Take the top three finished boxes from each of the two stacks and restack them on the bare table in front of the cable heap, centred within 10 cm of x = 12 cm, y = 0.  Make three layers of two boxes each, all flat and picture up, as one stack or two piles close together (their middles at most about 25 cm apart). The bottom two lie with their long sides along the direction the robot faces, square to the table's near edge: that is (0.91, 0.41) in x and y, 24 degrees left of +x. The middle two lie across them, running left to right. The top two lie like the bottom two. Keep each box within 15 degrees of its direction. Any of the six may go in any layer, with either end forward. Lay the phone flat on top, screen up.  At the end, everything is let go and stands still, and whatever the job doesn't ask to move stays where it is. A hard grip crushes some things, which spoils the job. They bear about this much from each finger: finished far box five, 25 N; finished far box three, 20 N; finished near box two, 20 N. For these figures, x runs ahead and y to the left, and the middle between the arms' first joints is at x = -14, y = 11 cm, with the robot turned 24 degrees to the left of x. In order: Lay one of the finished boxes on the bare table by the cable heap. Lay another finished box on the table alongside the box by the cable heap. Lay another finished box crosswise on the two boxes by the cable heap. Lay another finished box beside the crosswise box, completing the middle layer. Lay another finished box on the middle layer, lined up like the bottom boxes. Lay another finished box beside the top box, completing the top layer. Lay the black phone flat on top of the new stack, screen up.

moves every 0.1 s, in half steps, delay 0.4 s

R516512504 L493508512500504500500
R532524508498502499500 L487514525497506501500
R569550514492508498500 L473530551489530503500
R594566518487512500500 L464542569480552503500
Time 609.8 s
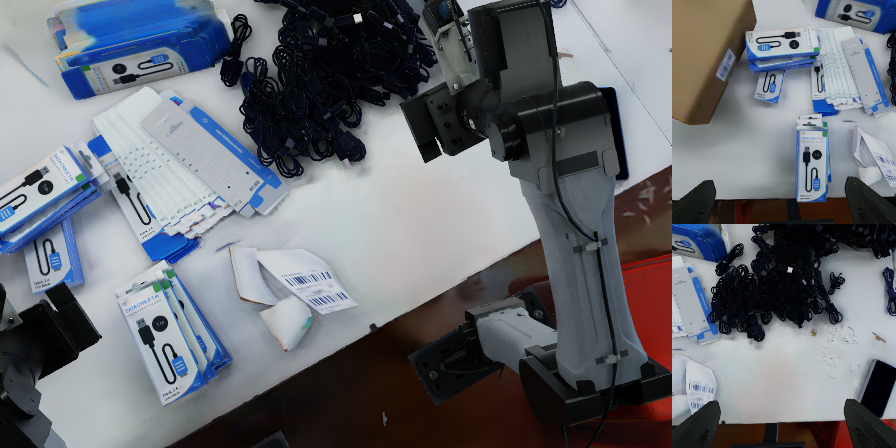C578 R533692325478588543588499548093 L422693262478589541586498550092

R616582520481514497500 L459540582477572508500
R619590527477514497500 L463532587478584511500
R622598530472514497500 L467528584480590512500
R624602531471514496500 L467528584481592510500
R626602531472516494500 L466532586482592513500
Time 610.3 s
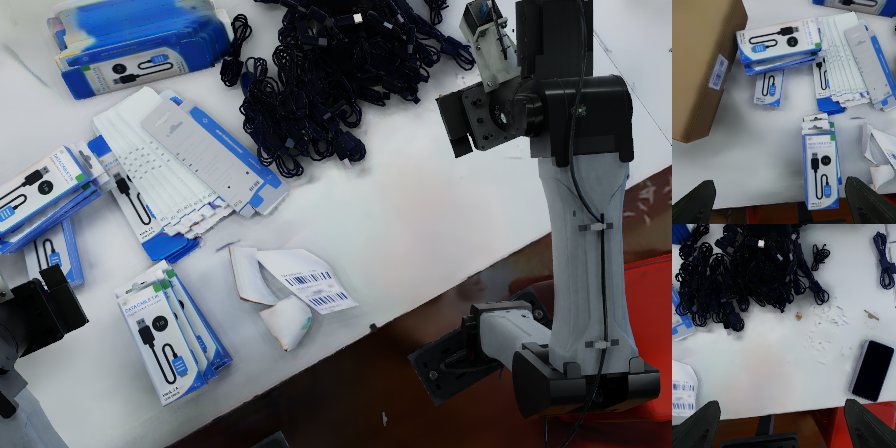C578 R547702327485592537592500538093 L416699269484592535592501539092

R629602530472516492500 L465536588487594516500
R634608525469518490500 L464538585491592522500
R636610524470520489500 L462540580492592528500
R626610528477518488500 L463546575490590531500
R616606532485514485500 L464550572487590534500
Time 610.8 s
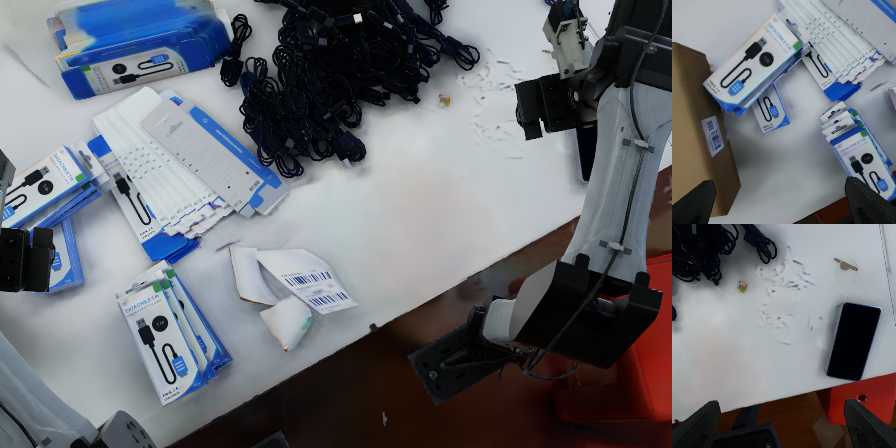C578 R574723333491598518597505522093 L407708285497597523599506488092

R578584523492508489500 L465566567485578528500
R548562516497504492500 L465580565485566524500
R524526510501500494500 L473574547486544513500
R512512502 L486562527488526505500
R508510497 L495530513494514503500
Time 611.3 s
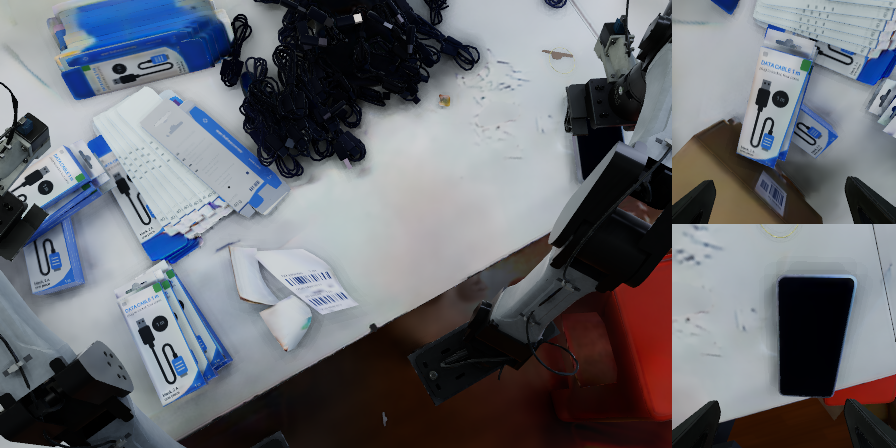C578 R597749337495600499600505508093 L400718301493598518577517438092

R508510497 L502510510499510502500
R508510497 L503506511499506502500
R506510497 L503506511
R505508498 L503506511
R504506497 L504506509
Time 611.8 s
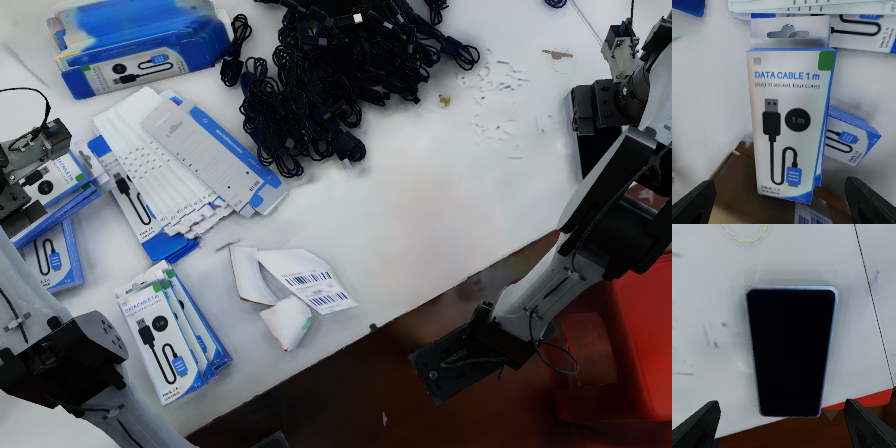C578 R600754339497600499600503508093 L395730307491599512561515422092

R503504499 L505506507
L502504505
hold
hold
hold
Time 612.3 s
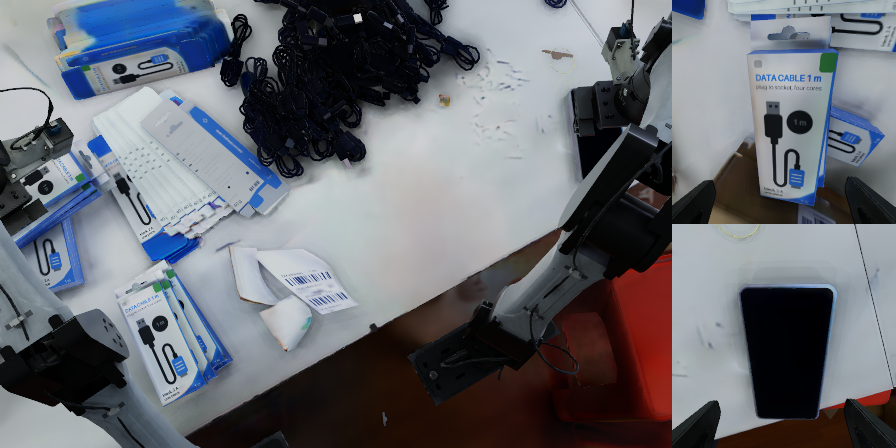C578 R601755339498600499600502508093 L395731307490599512559515421092

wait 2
L504506502
L505514503499500497500
L506524501496500495500
L507524499494500494500
L505532498492500494500
L504536500492500494500
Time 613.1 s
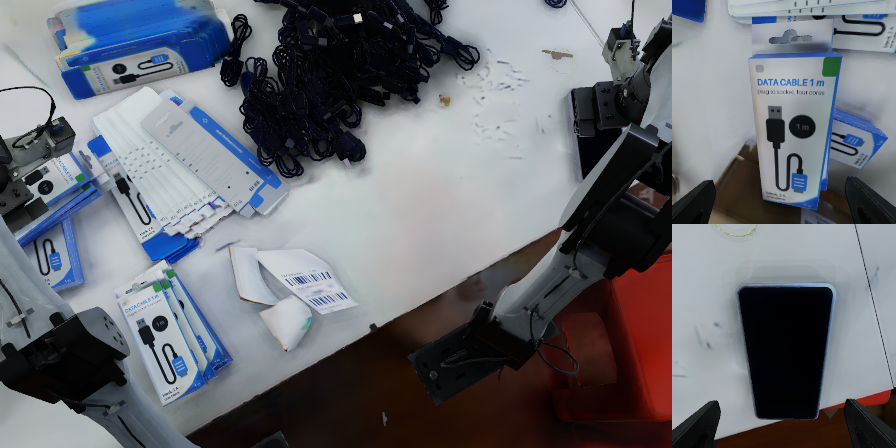C578 R601755339498600498600502508093 L396732308491599512559515420092

L504532502494500494500
L504528502496500495500
L501526503497500496495
L501526503497500496495
L501524503497500496494
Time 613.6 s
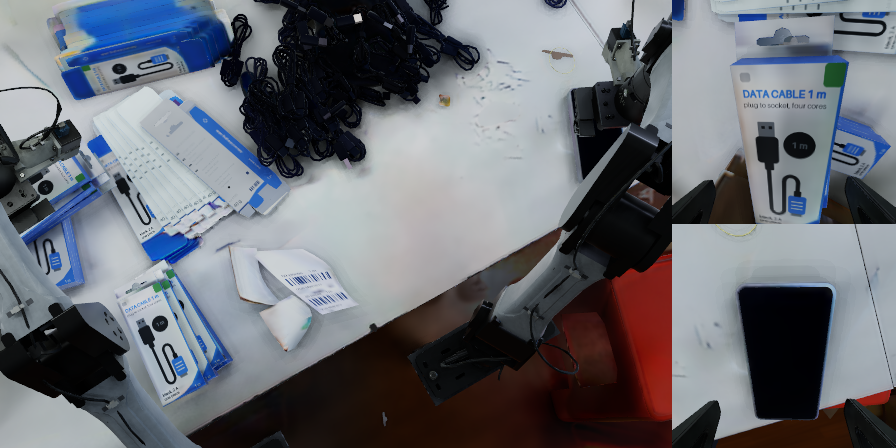C578 R601755339498600498600502508093 L396737308493599508559510420092

L502522501496500495494
L503516499497500496494
L502508501499500497494
L504502500501500498494
L503500499500500500494
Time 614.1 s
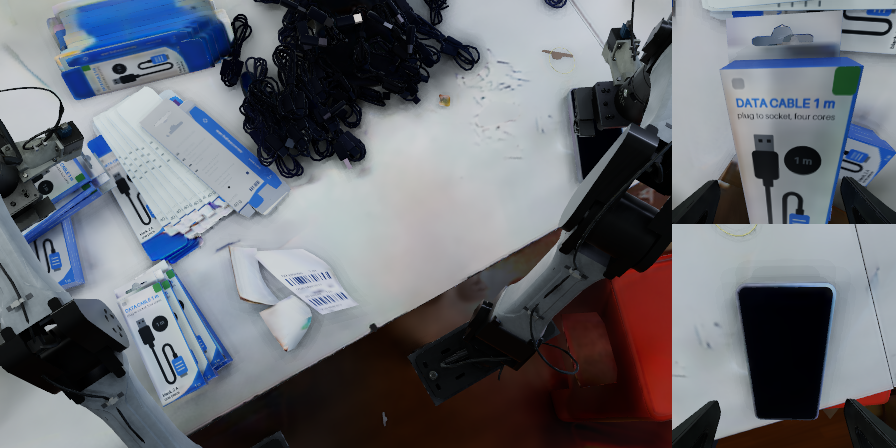C578 R601755339498600498600502508093 L396740309494600506559508419085

L505502498499500497494
L503496499500500500494
L502496501502500501494
L502496501502500501494
L502494501502500501494
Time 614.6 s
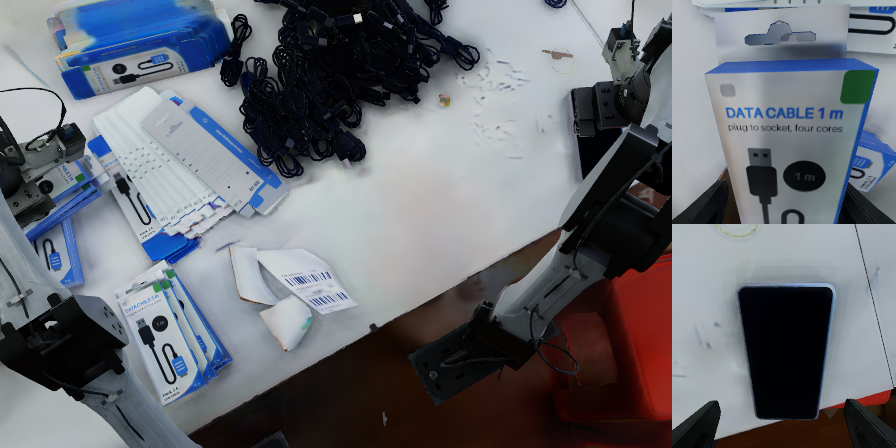C578 R601755339498600498600502508093 L396743309496600505559506419073

L502488501502500501494
L501488503
L499488502
L497490505
L499494502
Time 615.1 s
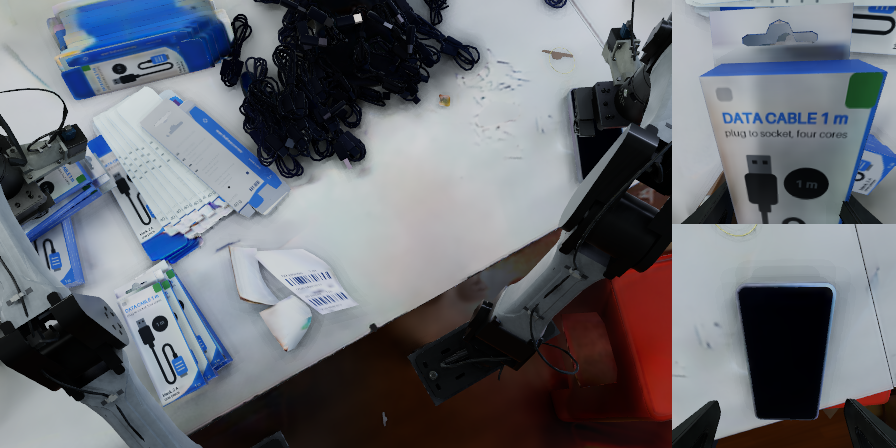C578 R601755339498600498600502508093 L396744308496600504559505419063

L499496502
hold
hold
hold
hold
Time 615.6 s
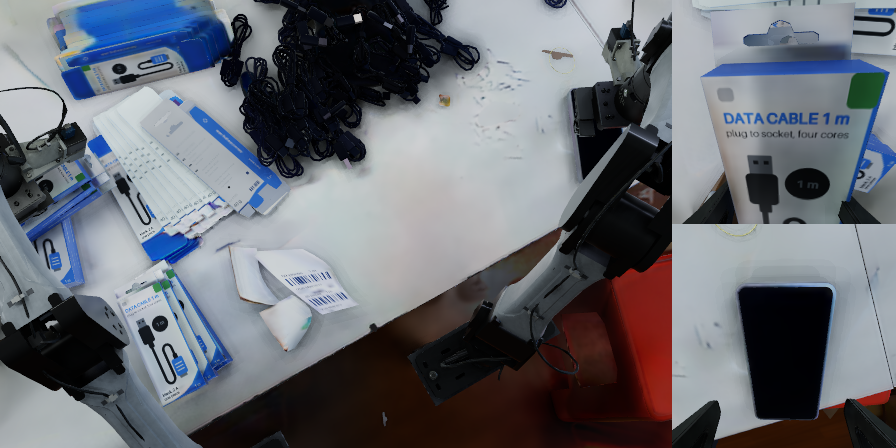C578 R601755339498600498600502508093 L396742309495600505559507419062

L500490500504500502495
L497478501505500503507
L515454501509498505500
L531426505512498507500
L585434502504484500500
